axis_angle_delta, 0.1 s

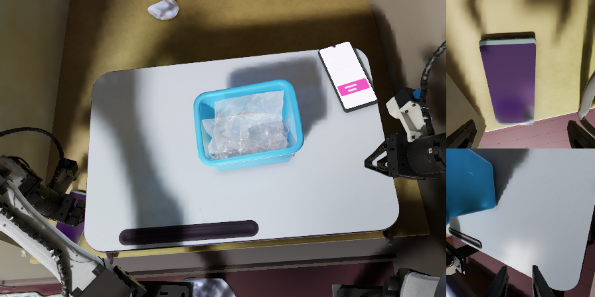R 237 -201 98, 16 56 -81, 10 -83 -55, 27. L 222 489 -204, 0 -1 -100, -26 -97 1, 93. Camera -37 -19 862, 37 10 -92, 3 -99 -10

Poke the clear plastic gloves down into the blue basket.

right position: 0.0 0.0 0.0; gripper: 2.7
left position: -0.2 0.4 -1.1; rotation: 0.82 0.50 -0.28 0.6; gripper: 9.3
